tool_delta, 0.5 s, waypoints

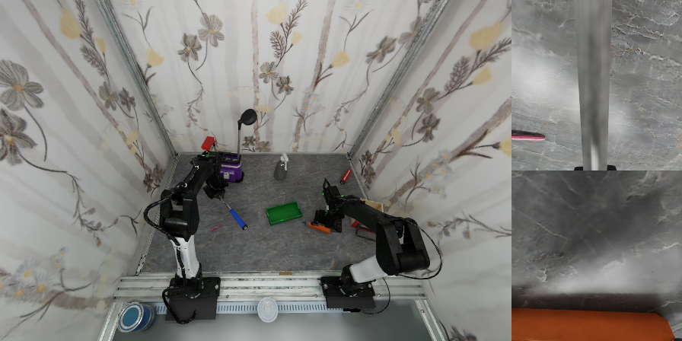R 332 861 357, -5 100 4, 94 6 -33, 80. L -160 785 471, 16 99 -4, 79 -11 60, 11. Camera 897, 1 78 63, 100 -1 0

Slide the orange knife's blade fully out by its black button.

R497499508500498500501 L498497500500498500489
